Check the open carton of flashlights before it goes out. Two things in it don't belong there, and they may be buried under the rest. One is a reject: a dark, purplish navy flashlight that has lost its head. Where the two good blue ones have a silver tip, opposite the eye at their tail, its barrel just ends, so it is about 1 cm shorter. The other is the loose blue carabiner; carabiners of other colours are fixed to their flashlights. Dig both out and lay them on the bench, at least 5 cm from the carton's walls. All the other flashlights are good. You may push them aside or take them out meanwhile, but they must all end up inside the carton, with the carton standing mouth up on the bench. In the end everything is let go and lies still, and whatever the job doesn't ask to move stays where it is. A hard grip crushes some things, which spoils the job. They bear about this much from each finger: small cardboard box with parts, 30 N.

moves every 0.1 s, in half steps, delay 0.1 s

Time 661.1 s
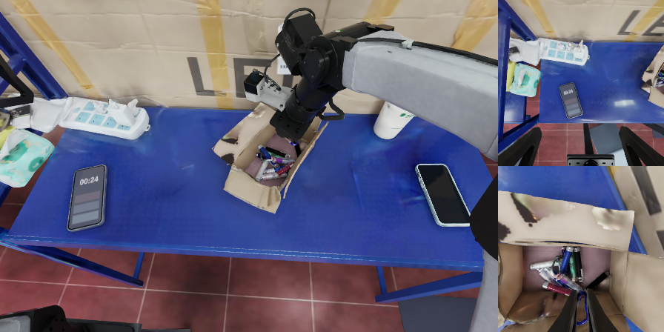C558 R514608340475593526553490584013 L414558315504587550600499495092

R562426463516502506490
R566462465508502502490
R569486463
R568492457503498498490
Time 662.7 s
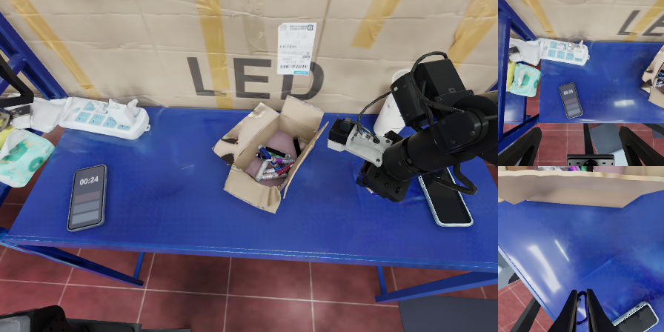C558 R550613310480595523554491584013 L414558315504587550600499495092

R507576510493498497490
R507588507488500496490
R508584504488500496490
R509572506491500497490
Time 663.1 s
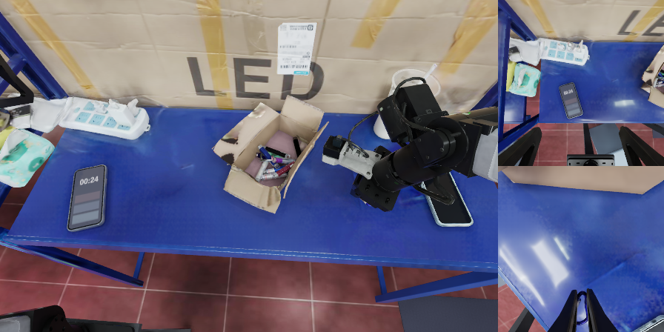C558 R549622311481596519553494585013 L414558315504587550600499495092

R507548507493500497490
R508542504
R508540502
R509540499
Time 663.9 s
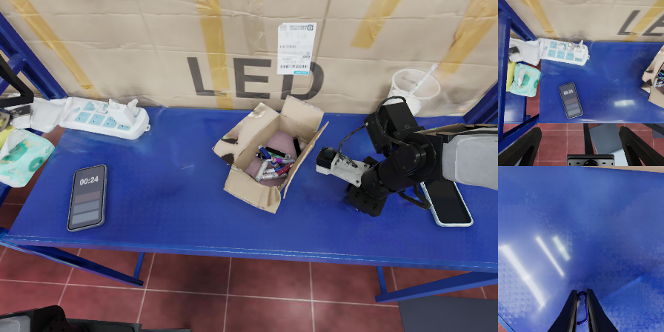C558 R549633312482597516553496585013 L414558315504587550600499495092

R512530492493500497490
R511530491493500497490
R511530491493500497490
R512528489493500497490
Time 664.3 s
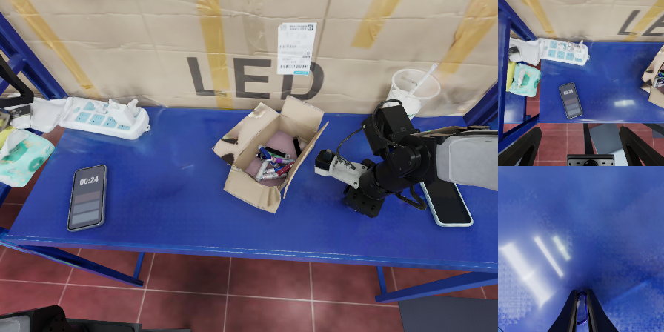C558 R549634312482597515553496585013 L414558315504587550600499495092

R512524489493500497490
R511520491493500497490
R512520489493500497490
R512520489493500497490
R512520489493500497490
R512520489493500497490
R512520489493500497490
R511520491493500497490
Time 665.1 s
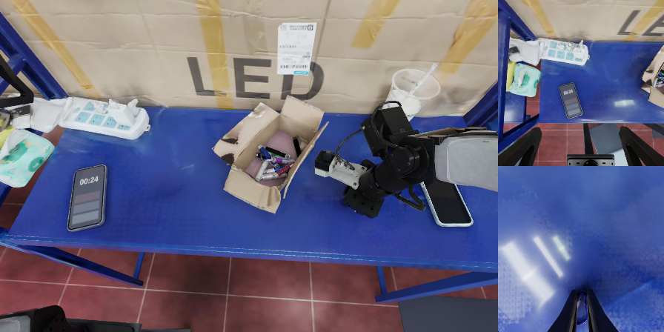C558 R549635312482597515553496585013 L414558315504587550600499495092

R509520489493500497490
R509520489493500497490
R509520489493500497490
R504514492493500497514
R499506496493500497512
R499490496493500497510
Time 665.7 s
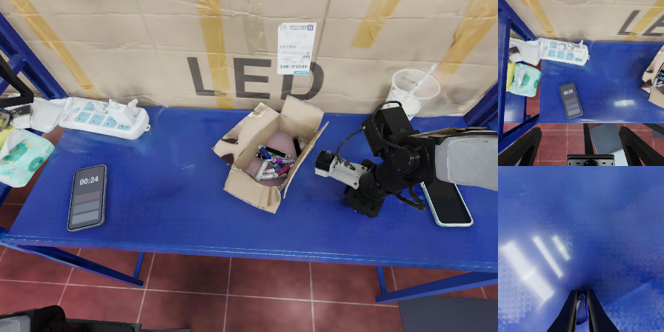C558 R549635313482597516553496585024 L414558315504587550600499495092

R499474496493500497500
R499432496494500499500
R499394498
R491362501505500504500
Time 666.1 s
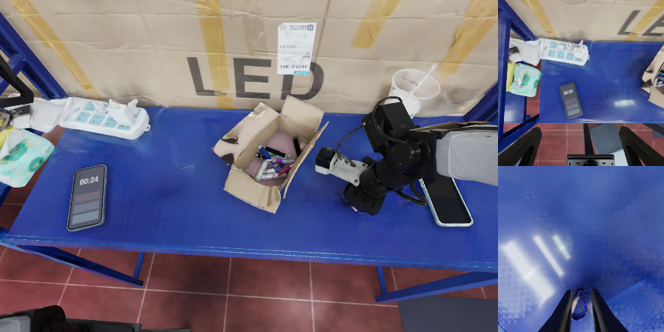C558 R549632313483597514553497585024 L414558315504587550600499495092

R484342501513500508500
R476344497515500512500
R469352494514500514500
R447386500508500516500
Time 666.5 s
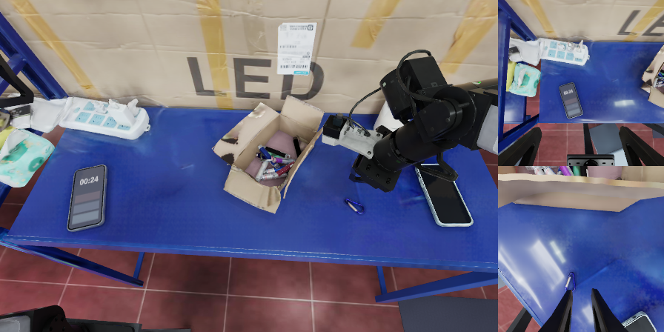C558 R548611317480595523553491584024 L414558315504587550600499495092

R430414506506500516500
R434444506502500513500
R430468513499500513500
R425488521495502511500
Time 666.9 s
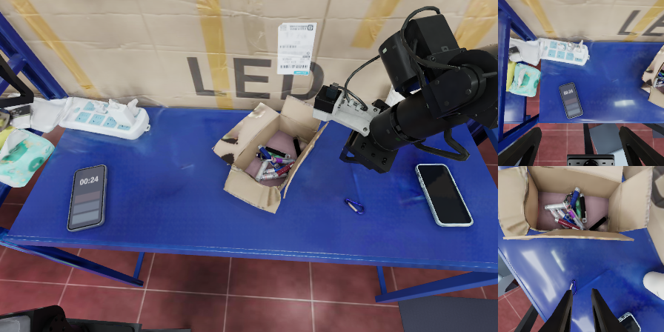C558 R539599320474592529552489585024 L414558315504587550600499495092

R420494527495502511500
R412488535499502513500
R410482541502504513500
R406480546504504517500
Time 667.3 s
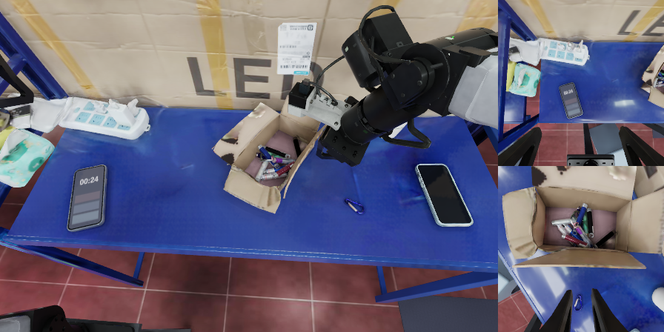C558 R528601324471593524551493586024 L414558315504587550600499495092

R407492548506504516500
R409508547506504516500
R421508541504502514500
R435524536506502513500
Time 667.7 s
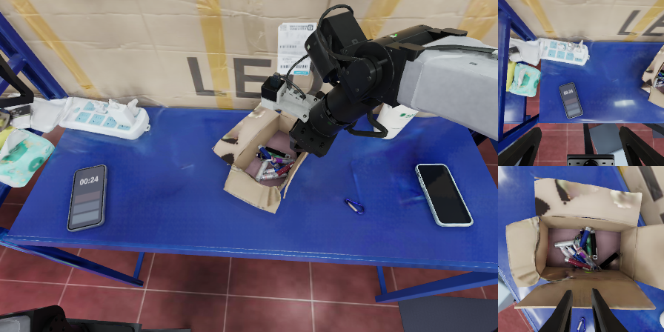C558 R518604329469592524552495585024 L414558315504587550600499495092

R446528531507502510500
R453534527507502510500
R459536518504502509500
R466538511498502504500
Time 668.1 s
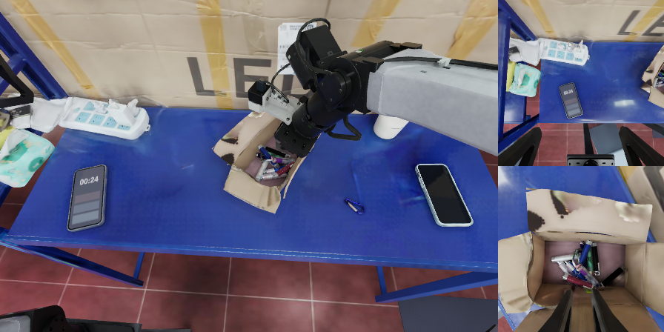C558 R512611333467591525552495585024 L414558315504587550600499495092

R471532507494502502500
R473528506493500500500
R474514508496500501500
R474502508498500501500
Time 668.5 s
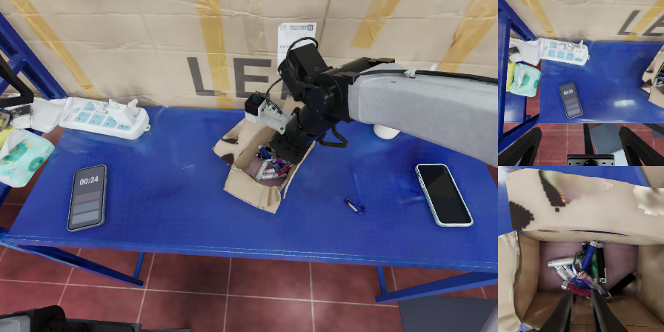C558 R511619334469593521552498585024 L414558315504587550600499495092

R476498507498500501500
R478498503
R483504499492502498500
R484506498489502495500
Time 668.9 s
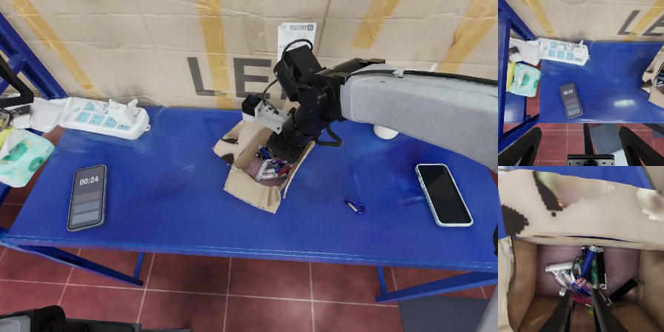C558 R510620335469593520552499585024 L414558315504587550600499495092

R486504497489502495500
R489500491491500497500
R491498487493500497500
R489494491
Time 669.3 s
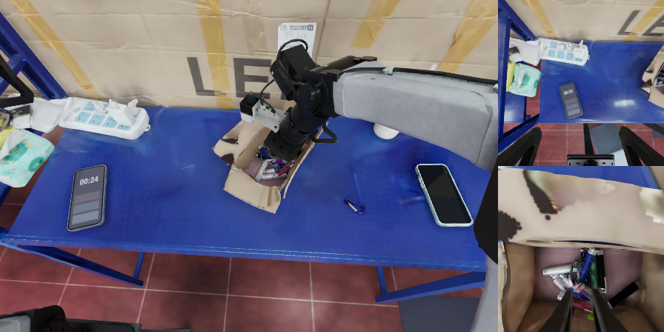C558 R509621335470594518552500585024 L414558315504587550600499495092

R487494492
R488494493
R488494493
R488494493
R488494493
R487494492
R488494493
R489494495
